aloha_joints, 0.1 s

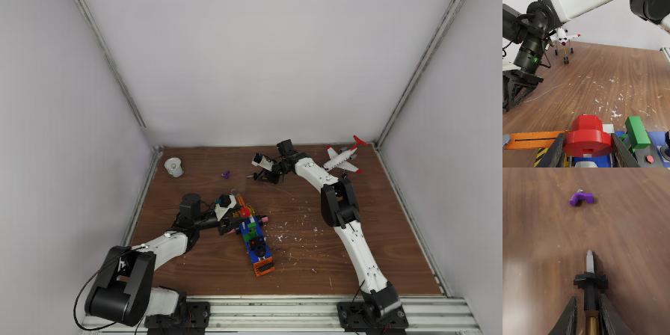R joints 22 154 134 -37 -37 -41, 535 31 27, 16 72 -67, 97 -25 -4, 25. L joints -13 79 27 26 55 22, 287 103 143, 33 -91 -26, -94 -34 0, 43. Camera -110 37 879, 64 3 -77, 1 -100 -4
[-0.222, 1.379, 0.469, 0.458, 0.956, 0.390, 0.47, 0.391, 2.686, 2.342, -0.647, -0.647, -0.712, 0.27]

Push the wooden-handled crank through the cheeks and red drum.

[-0.222, 1.379, 0.469, 0.458, 0.956, 0.390, 0.36, 0.392, 2.688, 2.352, -0.636, -0.647, -0.712, 0.09]
